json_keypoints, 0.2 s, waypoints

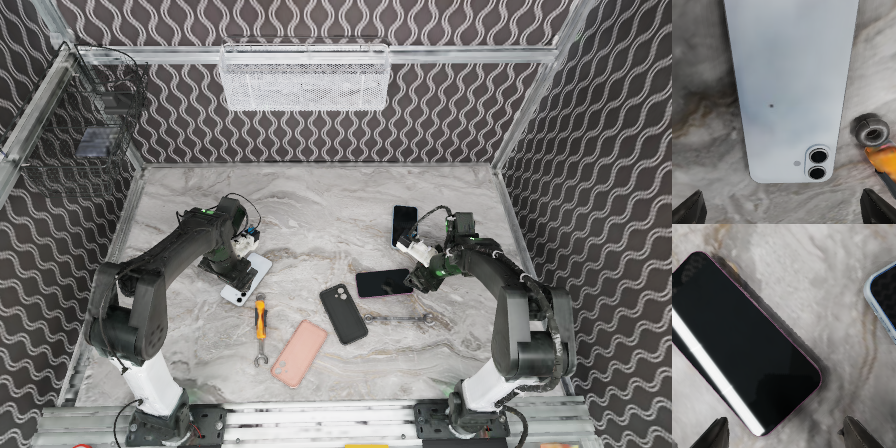R 332 -239 54, 25 42 -87, 78 -62 -7, 64. L 317 218 61, -1 0 -100, -51 -86 0, 89. Camera -101 -9 935, 55 -3 -83, -2 -100 2
{"right": {"points": [301.6, -289.8, 158.8, 299.2, -213.1, 57.5, 364.9, -265.2, 51.3]}, "left": {"points": [318.5, 217.6, 180.5, 288.9, 171.7, 60.7, 344.7, 264.8, 60.4]}}

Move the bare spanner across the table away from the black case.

{"right": {"points": [271.0, -293.5, 154.8, 254.8, -213.3, 58.8, 326.2, -243.0, 53.3]}, "left": {"points": [318.3, 217.8, 180.6, 288.7, 171.8, 60.8, 344.3, 264.9, 60.4]}}
